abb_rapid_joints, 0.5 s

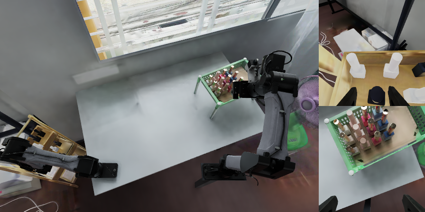R joints -12 77 98 -84 -5 -11, 275 -350 304, 45 1 -89, 0 -100 -1, 92. L joints 83 146 46 70 11 6, 83 764 -102, 29 82 -50, 94 -34 -1, 45. Camera -146 -3 962, 47 1 -88, 1 -100 -1
T_ROB_R: MoveAbsJ [-12.3,76.9,97.5,-84.2,-5.2,-10.6], vmax, fine, tool0;
T_ROB_R: g_MoveTo 92.0;
T_ROB_L: MoveAbsJ [83.1,145.7,46.1,69.8,10.8,6.0], vmax, fine, tool0;
T_ROB_L: g_MoveTo 44.8;

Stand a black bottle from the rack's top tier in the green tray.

T_ROB_L: MoveAbsJ [82.0,145.8,47.5,66.9,8.9,6.0], vmax, fine, tool0;
T_ROB_L: g_MoveTo 43.5;
